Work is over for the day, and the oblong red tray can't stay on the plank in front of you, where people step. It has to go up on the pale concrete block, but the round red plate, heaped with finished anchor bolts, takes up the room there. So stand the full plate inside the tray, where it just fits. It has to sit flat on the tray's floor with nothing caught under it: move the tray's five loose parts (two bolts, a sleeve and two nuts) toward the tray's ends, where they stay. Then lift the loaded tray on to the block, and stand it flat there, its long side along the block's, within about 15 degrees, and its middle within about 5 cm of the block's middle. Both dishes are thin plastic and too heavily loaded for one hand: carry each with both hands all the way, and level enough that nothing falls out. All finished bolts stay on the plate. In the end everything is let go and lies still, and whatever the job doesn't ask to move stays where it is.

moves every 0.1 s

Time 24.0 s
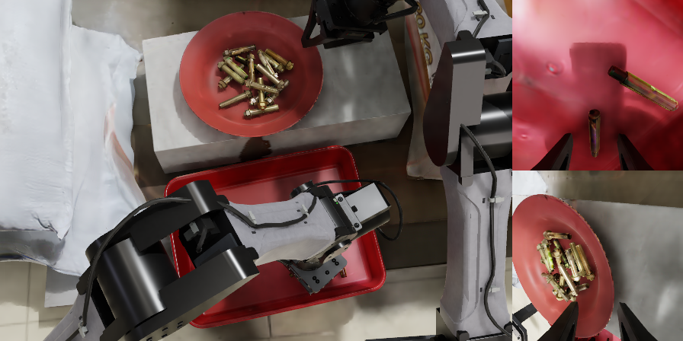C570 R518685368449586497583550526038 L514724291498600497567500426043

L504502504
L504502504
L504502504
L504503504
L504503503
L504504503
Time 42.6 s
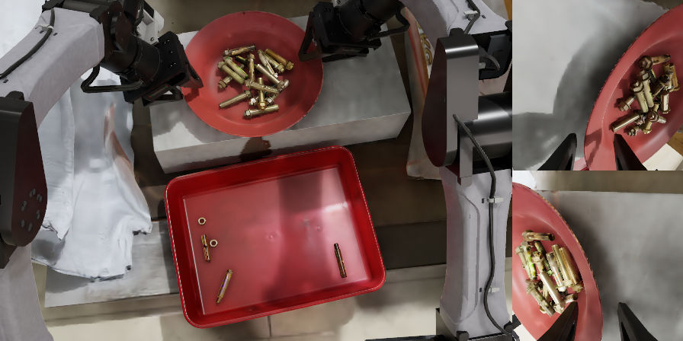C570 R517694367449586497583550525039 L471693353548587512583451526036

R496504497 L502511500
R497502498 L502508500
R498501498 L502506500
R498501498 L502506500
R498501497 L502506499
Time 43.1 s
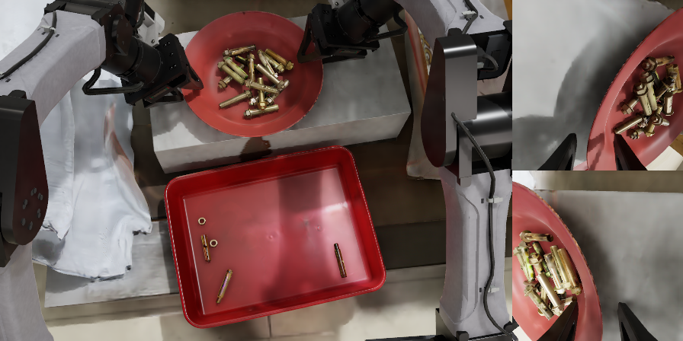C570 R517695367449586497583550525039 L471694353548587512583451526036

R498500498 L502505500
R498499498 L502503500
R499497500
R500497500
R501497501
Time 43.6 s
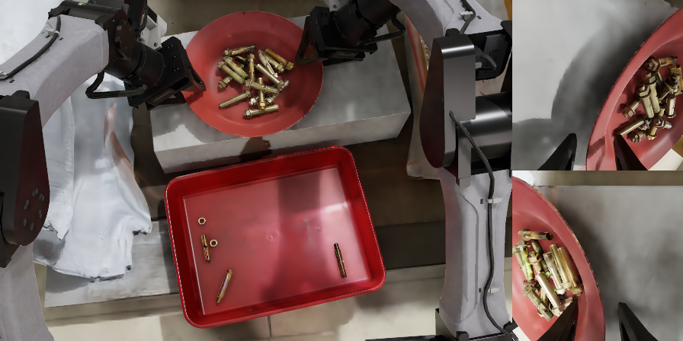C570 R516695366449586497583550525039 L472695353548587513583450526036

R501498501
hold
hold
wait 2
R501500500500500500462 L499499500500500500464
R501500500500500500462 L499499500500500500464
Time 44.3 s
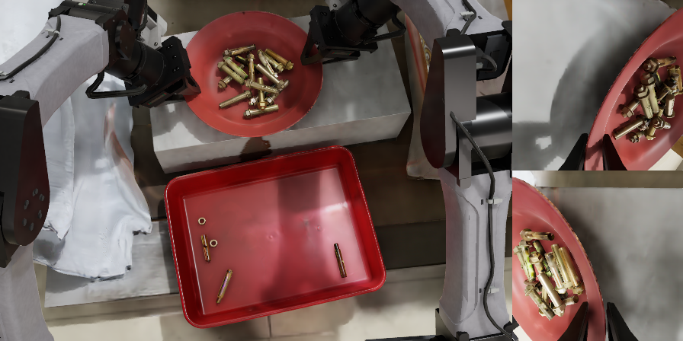C570 R516695367449586497583550525016 L472695353549586513583450526014

R501500500500500500483 L498500500500500500486
R501500500500500500487 L498501499499500501488
R501500500500500500487 L498501499499500501488
R500500500500500500487 L498501499499500501488
R500493500 L498493499
R500485500 L498486499
R501475496 L499475496
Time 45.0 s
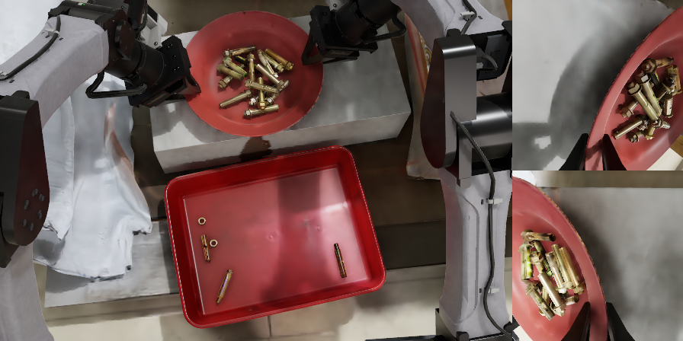C570 R516695366449586497583550525014 L472695353549586513582450526013

R501464493 L499464491
R503462480 L501463478
R504462468 L502464466
R504470467 L502471464
R504481466 L502482463502499501490
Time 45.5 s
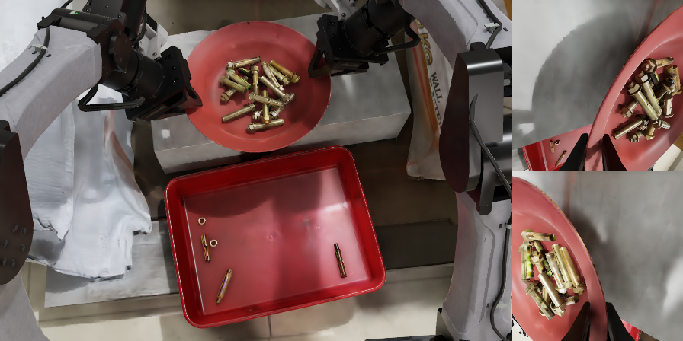C570 R518687355449586495583550523014 L474687343550586511582449526013

R503491467504499501490 L501491464503499502490
R502495467504499501490 L500495464503498502490
R502492469505499501490 L500492465505498502490
R502490472507499501490 L500491468507498502490
R502491474508499501490 L499492471507498503490
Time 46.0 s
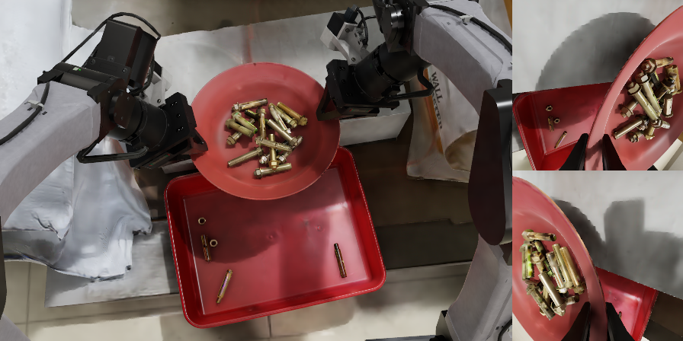C570 R521688337449586493583551522014 L476688325551586509582449527013

R502493472507499501490 L500493470507498503490
R502495471507499501490 L500495468506498503490
R501496473506499501490 L499496470506498503490
R501500472506499501490 L499499470506498503490
R501504473506499501490 L499503469505498503490
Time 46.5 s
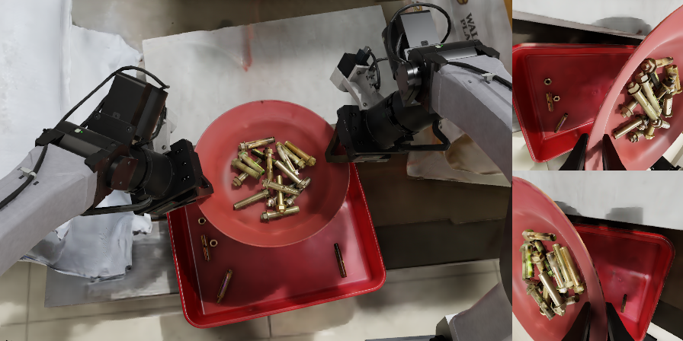C570 R523688323449586495583551522014 L479688310550586510582449525013

R501506474506499501490 L498506470505498503490
R500514478505498500490 L498514475505497503490
R500522483505498500490 L498522479505497503490
R499525488505498500490 L497525484505497503490
R499530495506499500490 L497529492505497503490
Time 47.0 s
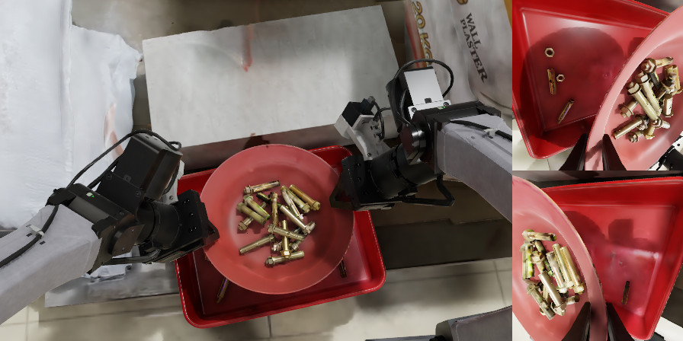C570 R525696309449586494583551521014 L481696296551586509582449526013

R498529503507499500490 L496529500506498503490
R499529508507499500490 L496529505506498503490
R499528511506498500490 L496528507505497503490
R498525511505498501490 L496524507504497503490
R498522511504498501490 L495520506504497503490
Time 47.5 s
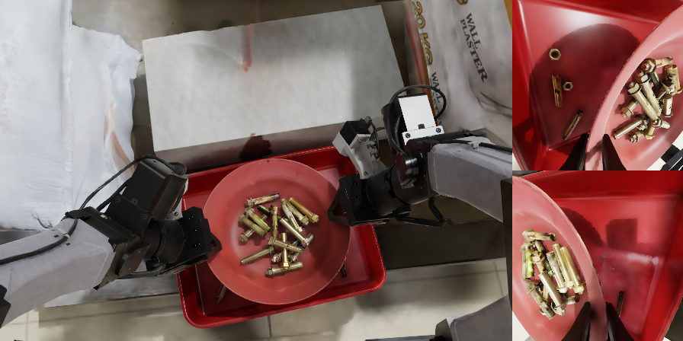C570 R525707307449586497583550522014 L481708295551585511582448524013

R498518510504498500490 L495516506504497503490
R498515509503498500490 L495513505503497504490
R498514507503498500490 L495512503502498504490
R499514506 L495512502501498504490
R499514506 L495513502501498504490
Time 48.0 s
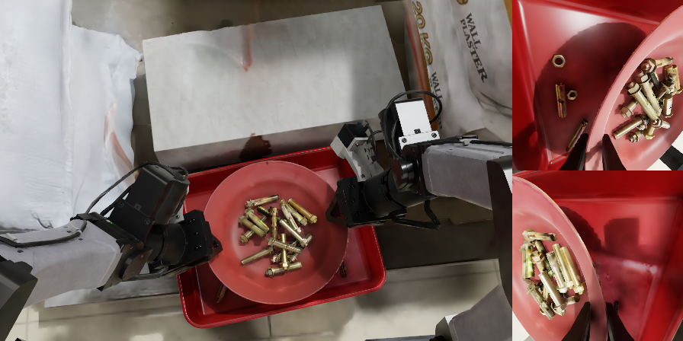C570 R525711308449586498583550523014 L481712295551585513582448524013

R499514506 L495513502501498504490
R498512506 L494511502501498504490
R498510505 L494508501501498504490
R498507505 L494505501501498504490
R498506505 L494504501501498504490
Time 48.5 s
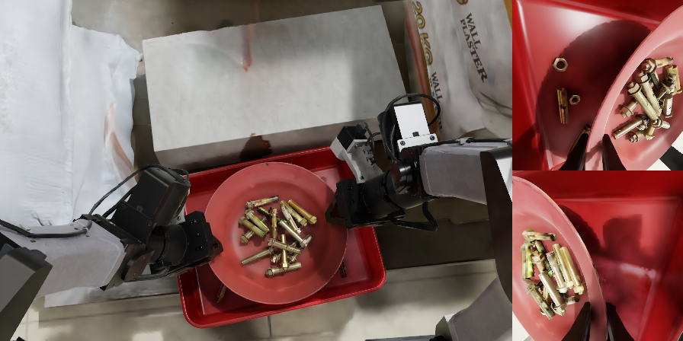C570 R525713308449586498583550524014 L481714296550585513582448523013

R499506504 L494504500500498504490
R499506504 L494504500500498504490
R498506504 L494504500500498504490
R499505503 L495504500500498503490
R500504502 L496503499
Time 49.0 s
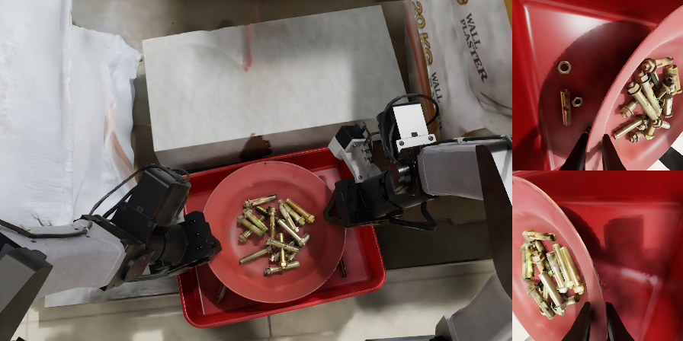C570 R524714309448585499582551525014 L480714296549586514583449523013

R501502501 L497502500
L498502500
L498501500
hold
hold
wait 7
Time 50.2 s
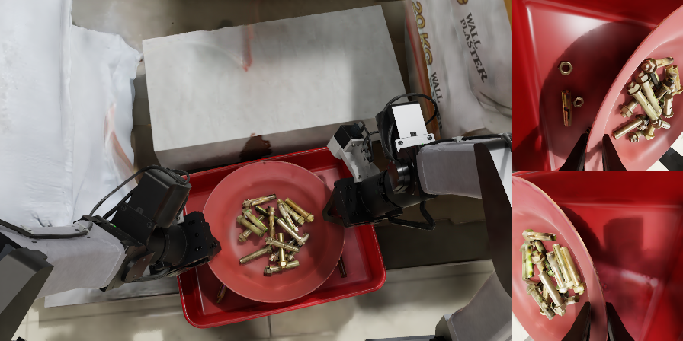C570 R524714309447585499582551526014 L480714296548586515583449524013

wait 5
R501504500 L499504498
R502507499 L500507498
R502508498 L500508498
R502509498 L500509498
R502510497 L500509498
R502509497 L500508499
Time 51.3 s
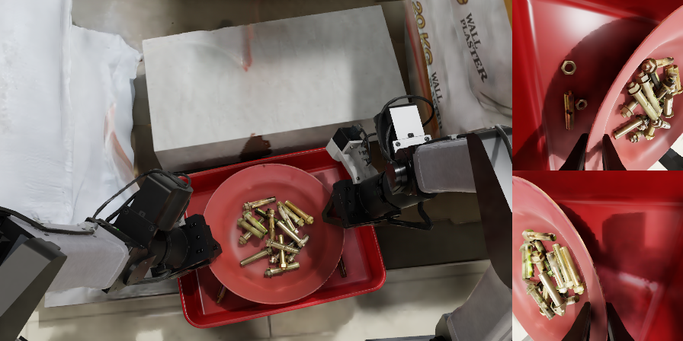C570 R524716309448585498582551526014 L480717295548586515583449525013

R502508498 L499507499
R502505498 L499505500
R502504497 L499503499
R502503497 L499502499
R502503497 L499502499
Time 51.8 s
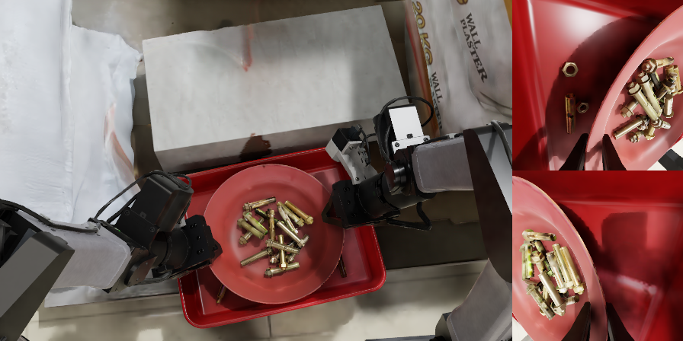C570 R524717309448585498582550527014 L480718296548586515582449525013

R502503496 L499502499
R502503496 L499502498
R502503496 L499502498
R502502498
hold
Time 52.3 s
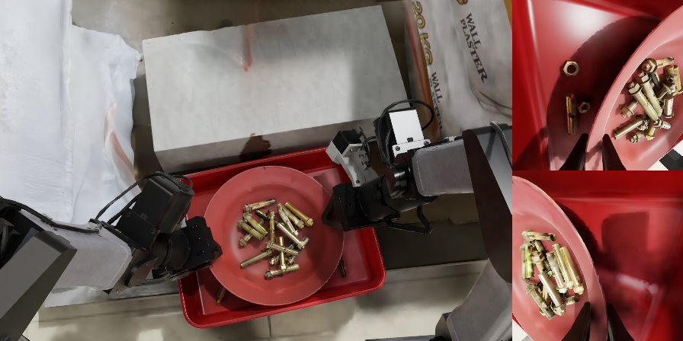C570 R524718309448585499582551526014 L480718295548586515583450524013

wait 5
R501502499 L500501500
R501503499 L500503500
R501504500 L500504500
R501504500 L500504500
R501503500 L501503500
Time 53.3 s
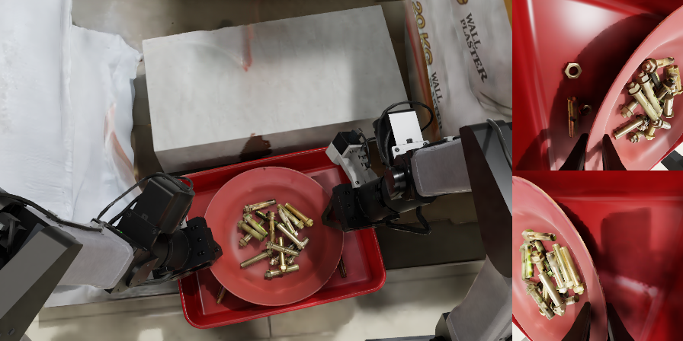C570 R524719309448585499582551526014 L480719295548586515583450524014

R501503500 L500502500
R501503499 L500502500
R501503500 L500502500
R501502500 L501502500
R501502500 L501502500
R501502500 L500502500
R501502500 L500502500
R501502499 L500502500
R501502499 L501502500
R501502499499500500517 L501502500500501500520
R501502499499500500517 L501502500500501500520
R500502499499501501514 L501501500500501500516
R496498498497502503500 L505497499500501497500
